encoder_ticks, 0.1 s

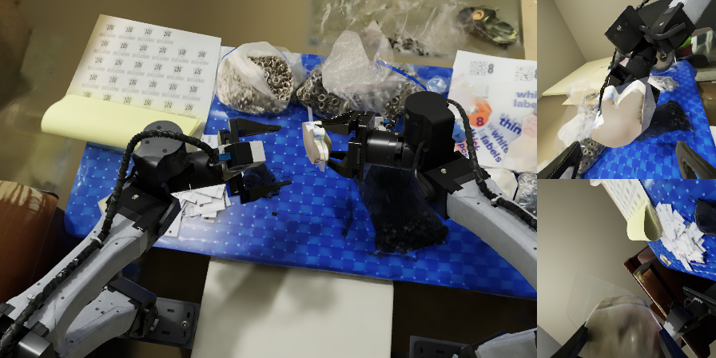R joints 31 95 60 10 -48 106, 325 23 220, 15 94 -29, -61 -14 -78, 54. L joints -19 63 33 20 49 24, 264 85 266, 36 -93 -11, -90 -32 -30, 85. Camera -15 56 900, 35 6 -93, 14 -99 -1
2397,3129,2732,2158,1507,3256,54,1836,2760,2427,2275,2610,2327,85

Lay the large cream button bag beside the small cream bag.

2400,3122,2733,2188,1500,3264,14,1833,2758,2434,2298,2602,2325,85
